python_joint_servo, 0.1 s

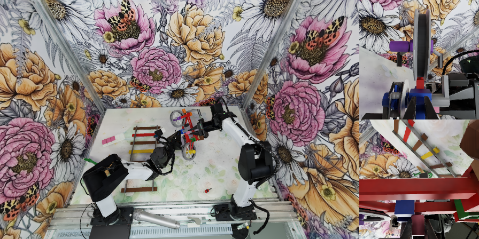R joints 9 105 85 -50 -60 68, 365 -95 211, 4 88 -47, -71 -30 -63, 15. L joints -51 104 42 66 -23 -43, 352 -30 219, 88 -47 8, -38 -59 71, 10. Camera -98 -26 885, 63 -1 -77, -3 -100 0
right.servo_j([0.162, 1.830, 1.482, -0.869, -1.053, 1.182])
right.gripper.move(0.015)
left.servo_j([-0.894, 1.816, 0.740, 1.155, -0.394, -0.758])
left.gripper.move(0.010)

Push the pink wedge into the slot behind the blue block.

right.servo_j([0.172, 1.815, 1.419, -0.761, -1.001, 1.227])
right.gripper.move(0.000)
left.servo_j([-0.911, 1.797, 0.751, 1.207, -0.349, -0.771])
left.gripper.move(0.000)
